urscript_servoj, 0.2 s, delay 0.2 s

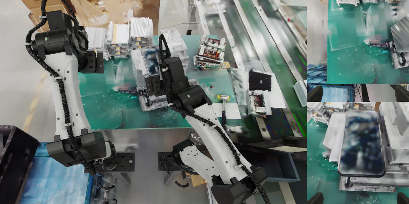R joints 26 50 57 -46 9 6, 254 -62 267, 76 18 -62, 25 -97 2, 94. L joints 14 76 98 -84 6 11, 271 205 315, 47 1 -88, 2 -100 0, 94. Camera -166 -7 833, 49 -3 -87, -3 -100 2
servoj([0.4552, 0.8644, 0.9871, -0.8088, 0.1656, 0.1093]) # right
rq_move(0) # right
servoj([0.2419, 1.3321, 1.7048, -1.4622, 0.0996, 0.1990]) # left
rq_move(0) # left

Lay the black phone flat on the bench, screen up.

servoj([0.4581, 0.8485, 0.9847, -0.7792, 0.1776, 0.1304]) # right
